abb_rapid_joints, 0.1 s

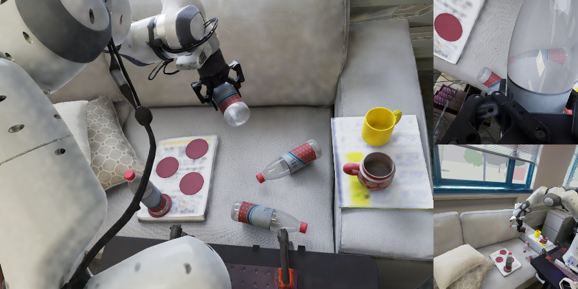R joints 33 50 -28 -99 17 129 145, 590 56 309, -22 -15 -96, 55 -83 1, 67. Camera 0 -212 1069, 48 30 -82, 15 -95 -26
MoveAbsJ [33.0,49.8,-27.9,-99.2,17.0,129.0,144.9], vmax, fine, tool0;
g_MoveTo 66.6;

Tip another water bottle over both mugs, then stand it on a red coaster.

MoveAbsJ [33.8,47.7,-28.6,-101.5,17.1,129.5,143.5], vmax, fine, tool0;
g_MoveTo 26.1;
